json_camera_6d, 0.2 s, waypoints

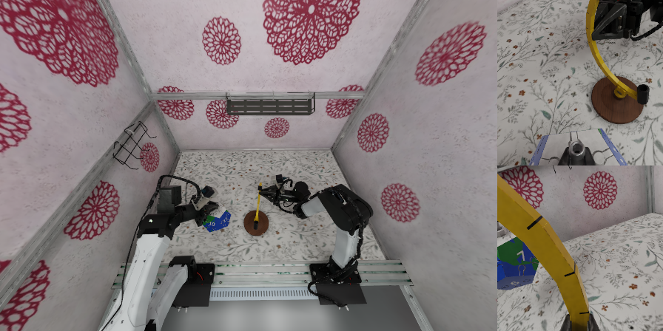R 63 133 747, -99 -12 9, 14 -55 82, 11. L -136 166 620, 68 0 74, 58 62 -53, 10. Camera 799, 0 -64 -77
{"right": {"position": [0.063, 0.133, 0.747], "rotation": [0.049, -0.828, -0.559, 0.139, -0.549, 0.824], "gripper": 0.011}, "left": {"position": [-0.136, 0.166, 0.620], "rotation": [0.454, -0.787, -0.418, 0.581, 0.617, -0.530], "gripper": 0.010}}

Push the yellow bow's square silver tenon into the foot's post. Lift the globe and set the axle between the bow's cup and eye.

{"right": {"position": [0.066, 0.141, 0.760], "rotation": [0.045, -0.834, -0.550, 0.138, -0.540, 0.830], "gripper": 0.000}, "left": {"position": [-0.136, 0.166, 0.620], "rotation": [0.454, -0.787, -0.418, 0.581, 0.617, -0.531], "gripper": 0.000}}
